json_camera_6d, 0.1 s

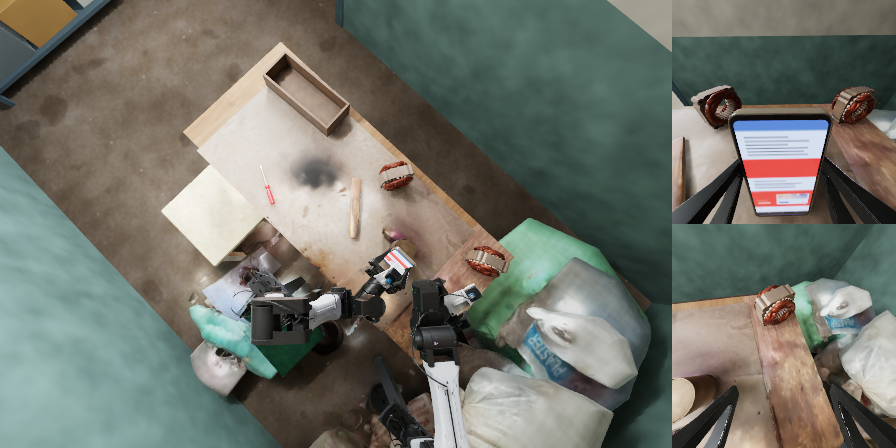R 323 205 829, 66 -17 73, 50 83 -25, 94. L 189 112 912, 68 -67 30, 72 69 -6, 77. Camera 1039, 0 -11 -99
{"right": {"position": [0.323, 0.205, 0.829], "rotation": [0.564, -0.527, -0.636, 0.495, 0.832, -0.250], "gripper": 0.094}, "left": {"position": [0.189, 0.112, 0.912], "rotation": [0.163, -0.254, -0.953, 0.718, 0.693, -0.062], "gripper": 0.077}}

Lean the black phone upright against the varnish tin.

{"right": {"position": [0.323, 0.205, 0.829], "rotation": [0.564, -0.527, -0.636, 0.495, 0.832, -0.250], "gripper": 0.095}, "left": {"position": [0.193, 0.110, 0.919], "rotation": [0.118, -0.248, -0.962, 0.707, 0.701, -0.095], "gripper": 0.036}}
